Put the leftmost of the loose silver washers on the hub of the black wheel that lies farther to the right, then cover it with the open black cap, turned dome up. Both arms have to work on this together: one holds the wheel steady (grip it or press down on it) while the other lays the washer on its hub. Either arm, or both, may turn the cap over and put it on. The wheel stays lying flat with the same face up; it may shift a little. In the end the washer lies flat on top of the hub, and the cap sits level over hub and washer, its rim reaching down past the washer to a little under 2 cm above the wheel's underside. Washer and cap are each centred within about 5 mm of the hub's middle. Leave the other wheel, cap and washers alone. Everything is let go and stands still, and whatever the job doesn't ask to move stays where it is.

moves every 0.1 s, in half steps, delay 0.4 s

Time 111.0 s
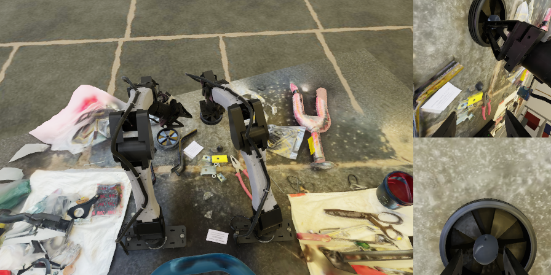C557 R505719422494596526598501517041 L481696399570569516565428523050

R493392491517498506500
R493384489519498506500
R491402493517498506500
R490426497514498504500
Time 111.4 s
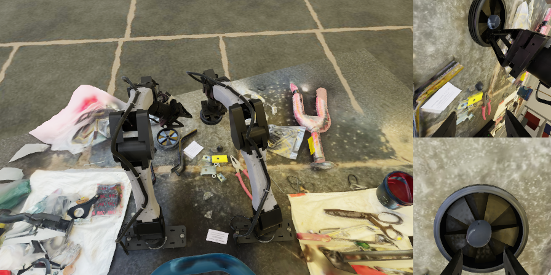C557 R506717420496597522599500517042 L481696399570569516565428523050

R490444499512500503500
R490448501512500503500
R490446503512500503500
R490444503512498503500
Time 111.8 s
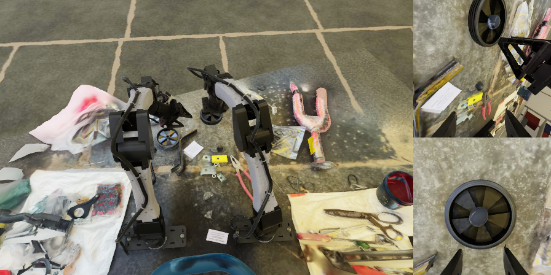C557 R507709419495597526599501517042 L481696399570569516565428523050

R491446505512500503500
R492458503510498503500
R492476503506498503500
R494494501
